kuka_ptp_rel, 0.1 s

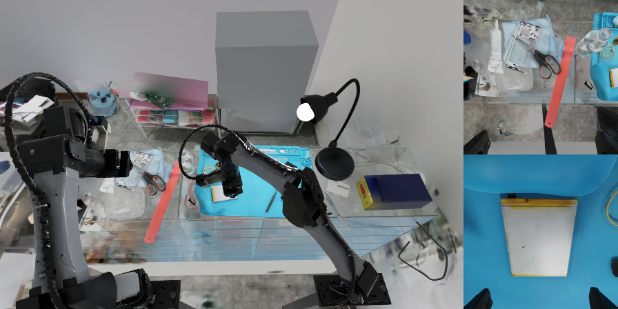R joints 46 146 137 -81 0 -54, 338 43 51, 0 0 -100, 99 17 0, 83. L joints 13 78 97 -84 7 12, 278 353 301, 44 -1 -90, -1 -100 1, 93. Camera -80 43 888, 55 -1 -84, -3 -100 -1

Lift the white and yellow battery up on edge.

R: PTP_REL {A1 -0.02, A2 -0.46, A3 -1.30, A4 0.99, A5 0.00, A6 -0.03}
R: GRIP(83.7)
